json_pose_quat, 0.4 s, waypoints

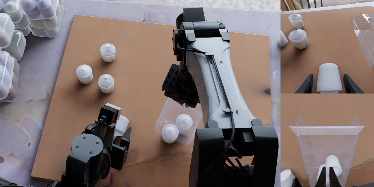R 391 -95 84, -1 0 -100, -30 -95 1, 8. L 330 56 39, 84 -25 -47, -28 -96 1, 54. Camera 54 -27 806, 43 5 -90, 11 -99 0
{"right": {"position": [0.391, -0.095, 0.084], "rotation": [0.003, 0.988, -0.153, -0.006], "gripper": 0.008}, "left": {"position": [0.330, 0.056, 0.039], "rotation": [0.078, 0.850, -0.117, 0.507], "gripper": 0.054}}

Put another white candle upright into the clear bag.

{"right": {"gripper": 0.000}, "left": {"position": [0.334, 0.055, 0.034], "rotation": [0.071, 0.849, -0.112, 0.511]}}
